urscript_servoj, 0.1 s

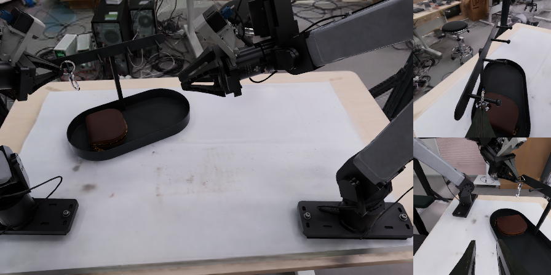R joints 37 78 38 11 -63 -24, 171 3 201, -21 95 -22, 98 21 -2, 26. L joints 29 47 32 -42 62 57, 224 264 181, 65 -65 -40, -72 -69 -5, 2. Camera -326 -36 550, 71 0 -71, 1 -100 1
servoj([0.6418, 1.3538, 0.6645, 0.1976, -1.0985, -0.4270]) # right
rq_move(184) # right
servoj([0.5070, 0.8146, 0.5512, -0.7286, 1.0752, 0.9863]) # left
rq_move(250) # left

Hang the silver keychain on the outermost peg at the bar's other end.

rq_move(186) # right
servoj([0.5071, 0.7936, 0.5443, -0.7416, 1.0712, 0.9779]) # left
rq_move(255) # left
